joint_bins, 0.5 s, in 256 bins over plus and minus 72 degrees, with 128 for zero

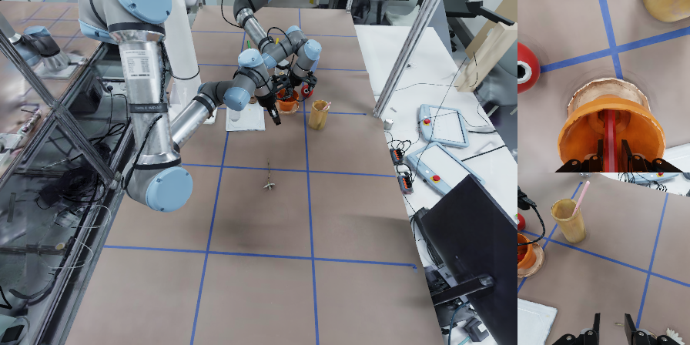R joints 39 -83 126 -80 101 46, 441 -305 223, 33 11 -94, 31 -95 0, 35. L joints -37 -154 -58 -82 -129 -40, 488 23 71, -33 9 -94, -25 -97 0, 28. Camera 410 -1123 1006, -3 57 -82, 100 5 0

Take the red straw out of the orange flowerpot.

128 128 128 128 128 128 102 128 128 128 128 128 128 0
